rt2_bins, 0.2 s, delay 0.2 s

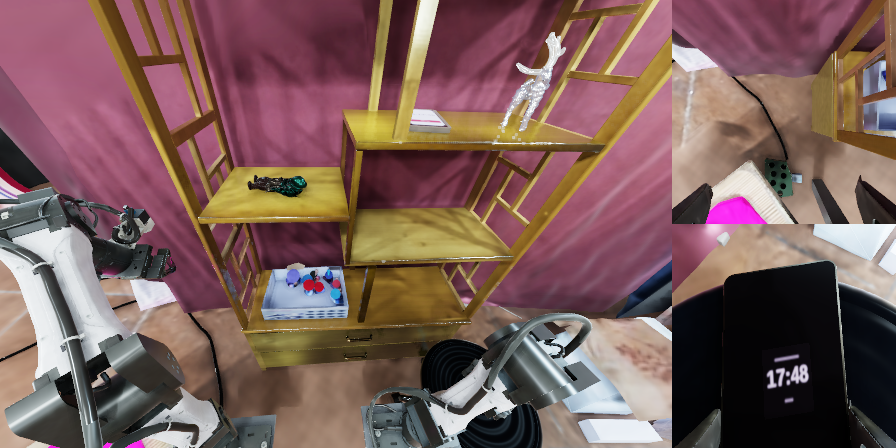R 95 -509 329, 33 -55 -77, -86 -51 -1, 78. L 275 389 697, 49 1 -87, 1 -100 0, 92. Camera -83 0 1107, 78 -8 -62, -8 -100 4

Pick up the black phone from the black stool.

0 133 132 143 121 130 159 152 128 128 128 128 128 128 0
